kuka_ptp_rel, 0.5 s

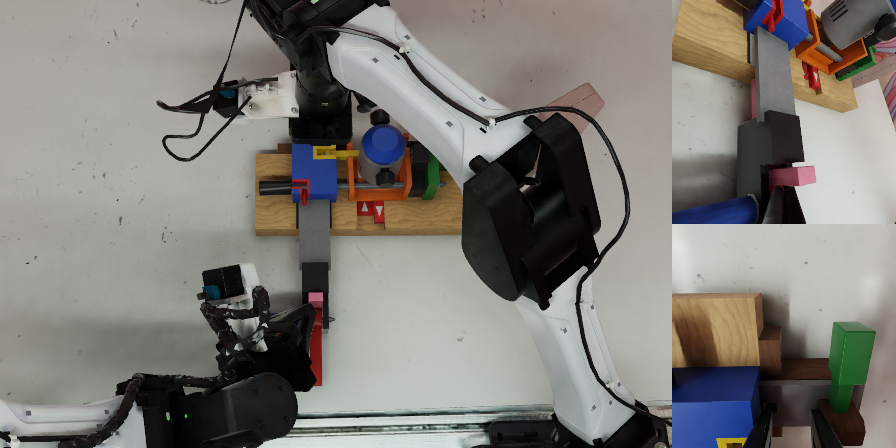R joints 37 135 120 -72 -2 -53, 375 -16 60, 3 6 -100, 100 0 3, 25. L joints -81 89 21 32 -37 -74, 153 -1 52, 70 -52 -48, -9 -74 67, 0. Camera 0 0 854, 31 -5 -95, -3 -100 4

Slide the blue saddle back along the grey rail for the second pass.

R: PTP_REL {A1 0.55, A2 -1.82, A3 -3.17, A4 1.09, A5 -0.11, A6 0.63}
R: GRIP(47.1)
